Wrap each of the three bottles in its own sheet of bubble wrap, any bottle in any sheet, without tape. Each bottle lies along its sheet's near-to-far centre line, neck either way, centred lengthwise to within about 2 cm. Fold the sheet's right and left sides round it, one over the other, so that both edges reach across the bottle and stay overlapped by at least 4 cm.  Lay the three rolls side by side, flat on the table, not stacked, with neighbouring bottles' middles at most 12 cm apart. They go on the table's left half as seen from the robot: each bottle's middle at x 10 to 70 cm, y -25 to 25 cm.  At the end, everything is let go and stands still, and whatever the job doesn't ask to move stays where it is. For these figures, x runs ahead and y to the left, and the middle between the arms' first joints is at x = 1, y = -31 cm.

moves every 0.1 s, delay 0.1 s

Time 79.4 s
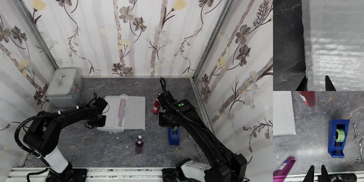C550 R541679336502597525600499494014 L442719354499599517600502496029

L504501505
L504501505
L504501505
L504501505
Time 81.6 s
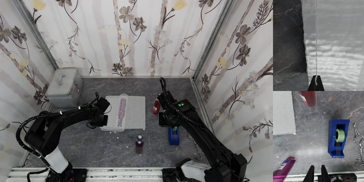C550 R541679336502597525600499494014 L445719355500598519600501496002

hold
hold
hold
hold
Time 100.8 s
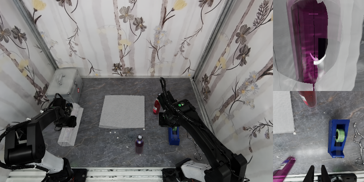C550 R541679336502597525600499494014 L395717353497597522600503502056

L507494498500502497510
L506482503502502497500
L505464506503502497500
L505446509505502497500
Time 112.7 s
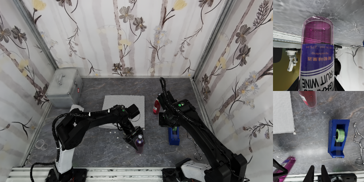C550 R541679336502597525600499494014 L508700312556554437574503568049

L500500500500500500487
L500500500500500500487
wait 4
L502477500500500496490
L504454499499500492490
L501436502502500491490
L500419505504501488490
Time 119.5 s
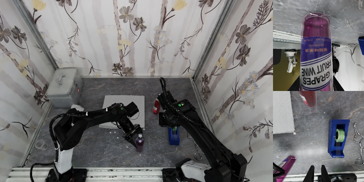C550 R541679336502597525600499494014 L507698314557555439573499568048

L502507499496500500490
L502507499496501500490
L502507499496501500490
L502507499496501500490
L502507499495500500490
L502507499495500500490
L502507499496500500490
L502507499496500500490
L502507499496500500490
L502507499496500500490
L502507499496501500490
L502507499496500500490
L501507499497500501490
L500507500
L500507500
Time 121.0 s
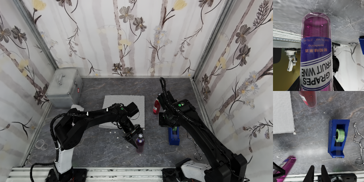C550 R541679336502597525600499494014 L508698314558554438573500568048

L502484499497501498490
L503460499497501494490
L500442501500501492490
L498425504504501489490
L488433512512501490490
L476443518519501493490
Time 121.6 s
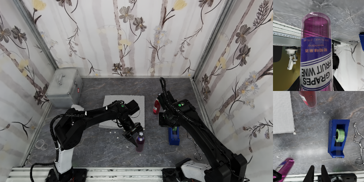C550 R541679336502597525600499494014 L508691314556555438574500567048

L467465525524500496490
L465484528526501500490
L475489520520502499490
L477495519521503500490
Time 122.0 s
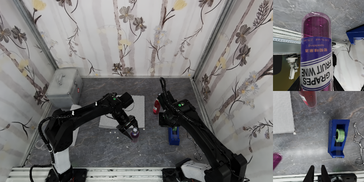C550 R541679336502597525600499494014 L500686322556567450574488566048

L477496522523504500490
L477493530527505500490
L479488538531505500490
L486484543532507500490
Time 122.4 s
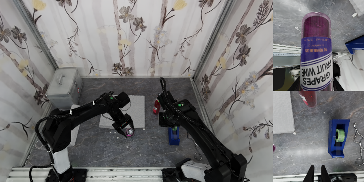C550 R541679336502597525600499494014 L491692329547580463578482560048

L492482546533508500490
L499478551534508500490
L503479556535508500490
L502484558534508502490
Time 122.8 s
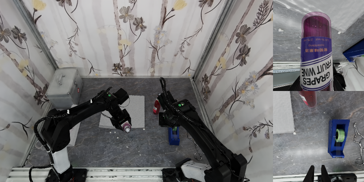C550 R541679336502597525600499494014 L489692338541588478583474550048

L502490561534507503490
L499493562534506504490
L497493563535506504490
L496487566537506503490
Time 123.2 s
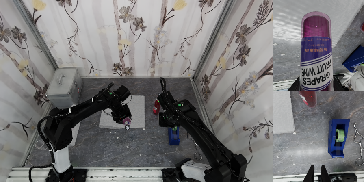C550 R541679336502597525600499494014 L488695349534594497588470536048

L496484567538506503490
L495483568538506504490
L495480569538506504490
L496476572538505505490
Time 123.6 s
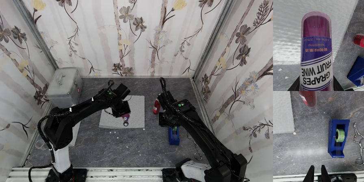C550 R541679336502597525600499494014 L485696363528594520593468519048

L496472575539505505490
L496471577540504507490
L496470579541503507490
L497482571537502506490
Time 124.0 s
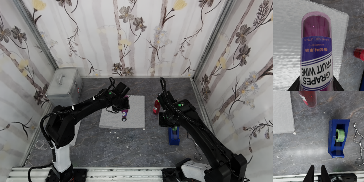C550 R541679336502597525600499494014 L483697375524590537596472507048

L497494563533501505490
L498502556529500504490
L500499547525499502490
L503489542523498499490
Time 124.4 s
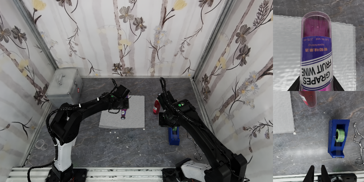C550 R541679336502597525600499494014 L481708384518586548598480498048

L505479539522497496490
L506475539522497494490
L506477537521496494490
L505481535520496495490
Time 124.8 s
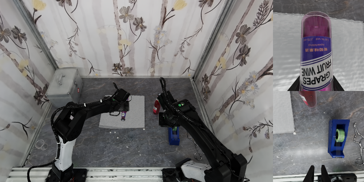C550 R541679336502597525600499494014 L481714386518584550598482496048

L503482533518496496490
L502482530516496497490
L498487522511497499490
L495492516507497501490
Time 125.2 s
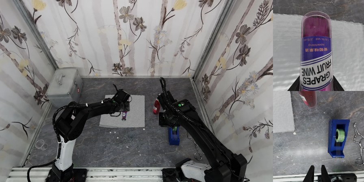C550 R541679336502597525600499494014 L482716388519582554598480495048

L493496512505498503490
L493496512505498503490
L491499509504498503490
L490502507503498504490
L489504505502498505490
L488506503501498505490
L487508501500499506490
L487510499499499506490
L486512498498499507490
L486512498498499507490
L486512498498499507490
L486512498498499507490
L486512498498499507490
L486512498498499507490
L487511499498499506490
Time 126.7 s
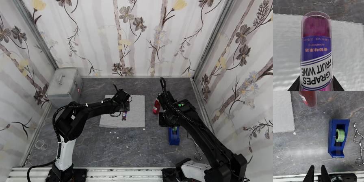C550 R541679336502597525600499494014 L482716388519582554598480495048

L488510499499499506490
L488510499499498506490
R500500500500500500540 L487505497498498506519
R500500500500500500540 L486500495497499506519
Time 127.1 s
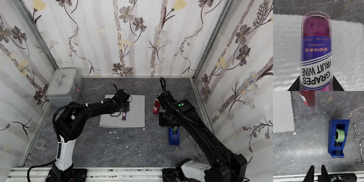C550 R541679336502597525600499494032 L482716388518582554598481495051

R486506505499499500540 L486488496497498505514
R473512509497498500527 L493470502
R462516513496497500517 L496455505
R471510513 L498456508504498498500
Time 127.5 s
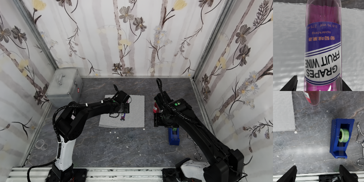C550 R535683337503598520600497498079 L478718384511588546599490496066

R472508517500501501500 L501446510506498496500
R470508519499501502500 L503439512508498495500
R462514522498500501500 L505431514508499494500
R471512517 L506438514509499494500
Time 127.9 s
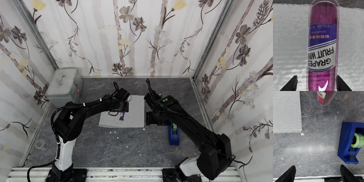C550 R528687341503598517600497499079 L477713383509589544600492496066

R473513518498501502500 L493446516506499495500
R473513522498501502500 L480456516502499497500
R468517528497501502500 L470459518499499498500
R475515519497500502500 L480461515501499496500
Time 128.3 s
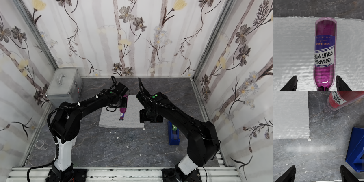C550 R519693348504599514600496499079 L470704386506591542600494498066

R478516519497500502500 L480467512500501496500
R478516522497500503500 L478474509497502497500
R474521529496501502500 L471474511496502497500
R480518522496501502500 L478474513499501496500
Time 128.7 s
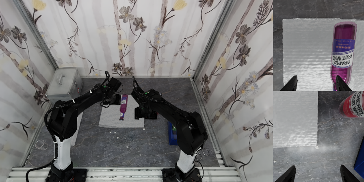C550 R512698355503599510600497500079 L460701388504594535600496499066

R481520520496500502500 L476481512498501497500
R480519521496500502500 L476485509496502498500
R477524527495500502500 L471485512495503498500
R484521519495500501500 L478487512497502498500
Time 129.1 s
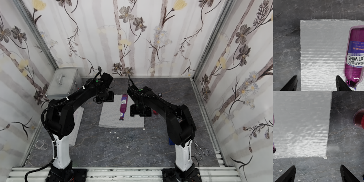C550 R505704363501600507600499500079 L449699390503596528600497500066

R493514508496500501500 L474491510496502499500
R499504500 L473493508495502499500
L471492510495502499500
L476491511497501499500
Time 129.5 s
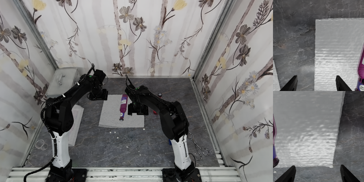C550 R504708365501600505600499500079 L440699391501598520600499500066

L479491509498501499500
L485491507499502498500
L487492507499502498500
L487492509
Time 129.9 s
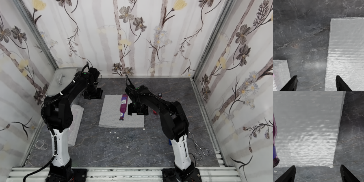C550 R504708365500600505600500499079 L431700392499599514600501500066

L489492510501501498500
L493491509
L495490510502500498500
L496491510503500497500
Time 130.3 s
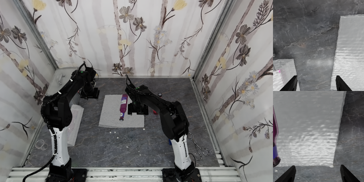C550 R503707365500600505600500500079 L426700392498599510600502499066

L495491511503500497500
L494492510503499497500
L497491510503499497500
L501491510504499497500
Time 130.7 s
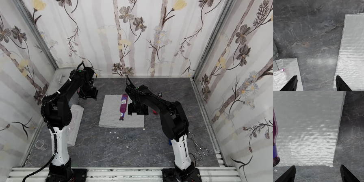C550 R503707365500600505600500500079 L423700392498600508600502499066

L504491511505500497500
L505491511505500497500
L505491511505499497500
L505491511505499497500
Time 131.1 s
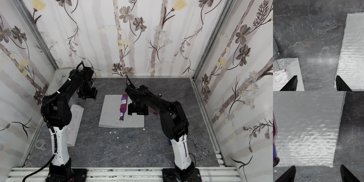C550 R504708365500600504600500500079 L423700391498600507600502498066

L505491511505499497500
L505491511505499497500
L505491511506499497500
L505491512506499497500
L505491512506499497500
L505491512506499497500
L505491512506499497500
L505491512506499497500
L504491511506499497500
L503492509505499498500
L502495506503499499500
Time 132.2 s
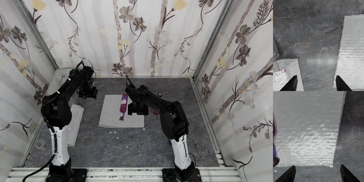C550 R504708365500600504600500500079 L424699393499600509600501498066

L501495504
L501495504
L501497503
L501497502
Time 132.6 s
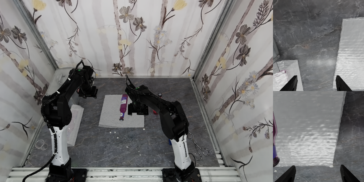C550 R504708365500600504600500500079 L424699393500599510600501498066

L501498502
L501498502
L501498502
L501498502
R495514499500502500500 L501498502
R491528497500503500500 L501498502
R492529496500503500500 L501498502
R495533495 L501498501
R496531496
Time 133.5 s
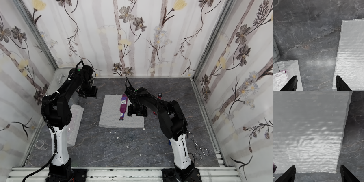C550 R503713365500600504600500498079 L424698394500599511600500499066

R498530497499501499500
R500530494497501497500
R500530489494501498500
R500529484493501498500
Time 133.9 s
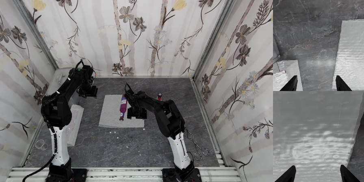C550 R502721365501600503600499498079 L424698394500599511600500499066

R500531480492500499500
R500531480492500498500
R501535478491500498500
R501539475490500498500
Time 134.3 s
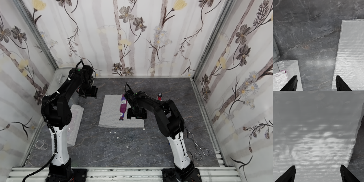C550 R502721365501600503600499497079 L424698394500599511600500499066

R501541474489500498500
R501543472488500498500
R501546471487500498500
R501548469486500498500
R501551468486500498500
R501552467485500498500
R501552467485500498500
R500551468486500498500
R500551467485500498500
R500551468486500498500
R500551468486500498500
R501551467485500498500
R500551468486500498500
R500551468486500498500
R500551468485500498464
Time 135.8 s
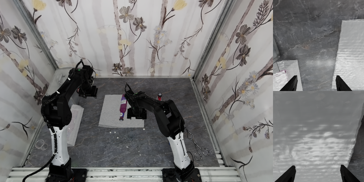C550 R502721365501600503600499497079 L424698394500599511600500499066

R500551468486500498464
R502550467485500497479
R503550467485500497500
R503549467485500497500
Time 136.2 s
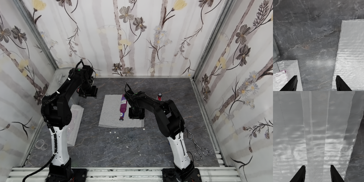C550 R501721365500600503600500497044 L424698394500599511600500499066

R503550467485499497500
R503550467485499497500
R503550467485500497500
R503549467485500497500
R503550467485500497500
R503550467485499497500
R503550467485500497500
R503549467485500497500
R503550467485499497500
R502532475490500497520
R501515484496500497520
R503499492501500497512
